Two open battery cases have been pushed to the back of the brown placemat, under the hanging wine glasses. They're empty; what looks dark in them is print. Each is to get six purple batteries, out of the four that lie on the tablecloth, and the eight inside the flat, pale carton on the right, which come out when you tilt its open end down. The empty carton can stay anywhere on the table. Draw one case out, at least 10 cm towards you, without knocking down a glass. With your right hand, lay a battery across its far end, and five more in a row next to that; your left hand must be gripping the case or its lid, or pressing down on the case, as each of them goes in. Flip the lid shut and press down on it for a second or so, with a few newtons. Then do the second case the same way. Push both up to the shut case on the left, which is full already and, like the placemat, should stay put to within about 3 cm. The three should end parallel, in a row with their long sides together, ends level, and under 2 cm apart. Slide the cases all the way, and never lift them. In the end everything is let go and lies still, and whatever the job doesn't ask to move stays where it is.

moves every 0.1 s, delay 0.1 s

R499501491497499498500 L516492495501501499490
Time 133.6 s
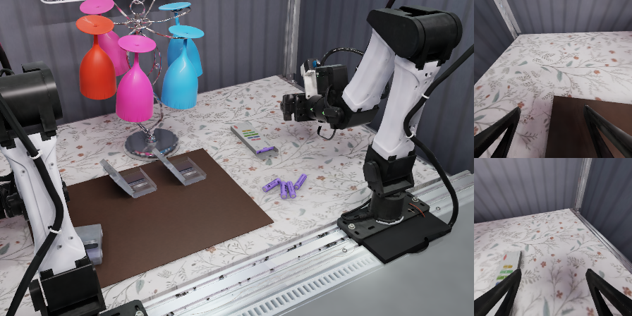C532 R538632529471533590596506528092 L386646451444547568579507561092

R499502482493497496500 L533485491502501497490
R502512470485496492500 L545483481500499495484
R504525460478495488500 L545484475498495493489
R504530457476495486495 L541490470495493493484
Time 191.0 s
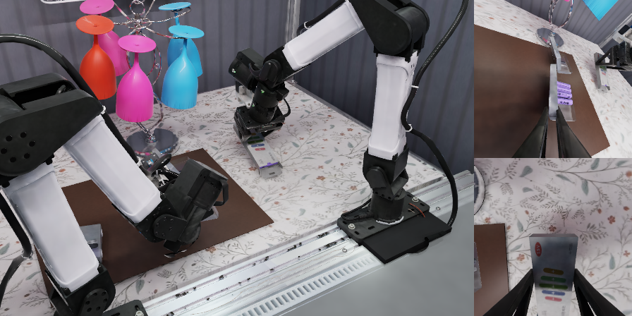C532 R508644505481588543591499542055 L471642437487543589586459532010

R491493505506499504500
R489493508506499503500
R489494509505498503500
R489495511505498503500
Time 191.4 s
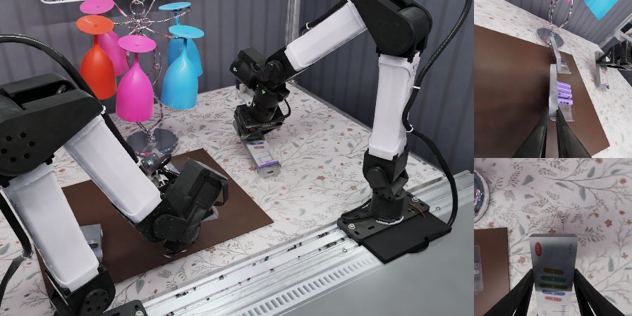C532 R507643506479586546591500541055 L471642437487543589586459532010

R488495513505498502500
R486495515504498502500
R485496516504498502500
R484496519504498502500
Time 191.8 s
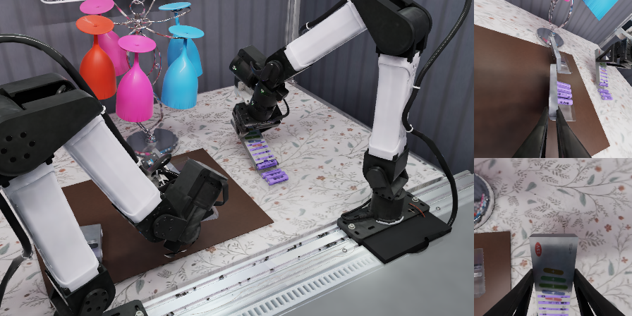C532 R505642508478585548591500542055 L471642437487543589586459532010

R485497520504498502500
R485498520504498502500
R485498520504498502500
R484499520504498501500
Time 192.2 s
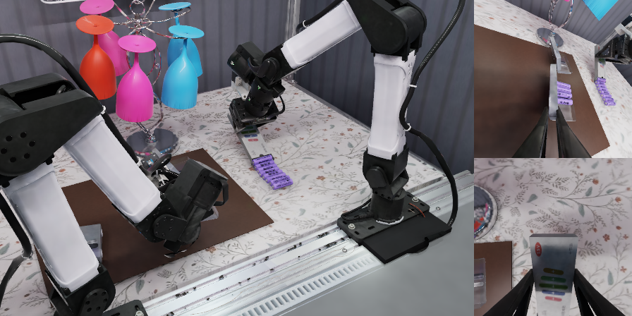C532 R503641513476583551591500542055 L471642437487543589586459532010

R484499520504498501500
R484499520504498501500
R486499520505498502500
R486497520506499502500
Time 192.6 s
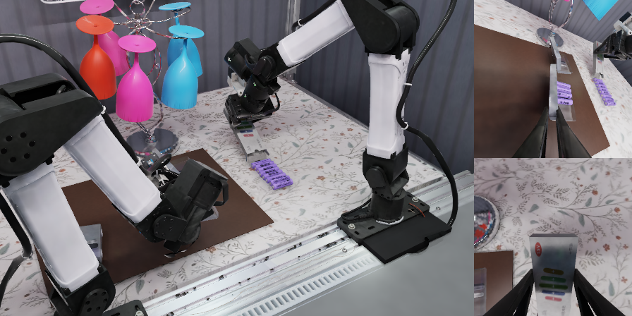C532 R500640517475581553591500542055 L471642437487543589586459532010

R486496520506499502500
R485495520506499502500
R486495520506499502500
R487496520506499502500
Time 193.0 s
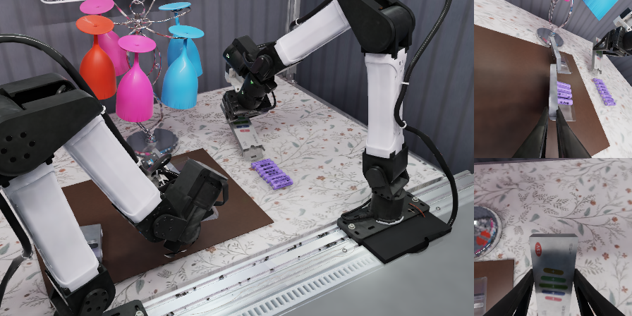C532 R498638521473578556591501542055 L471642437487543589586459532010

R487496520505499501500
R486494520504499501500
R486493521503499501500
R489496516
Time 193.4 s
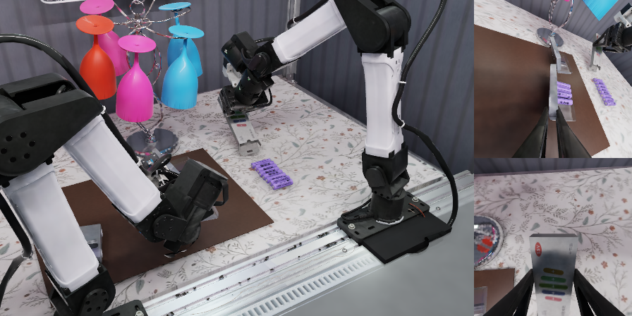C532 R496635526472576559591501542055 L471642437487543589586459532010

R492501510
R494506504
R494507503
R494507503
R494507503
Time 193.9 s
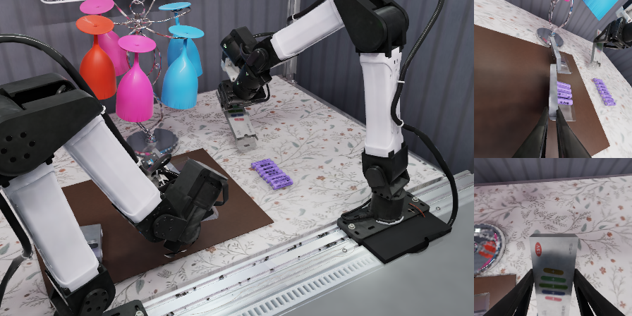C532 R495634528472575560591501542055 L471642437487543589586459532010

R495506502
R497502501
R497499501
R497498500
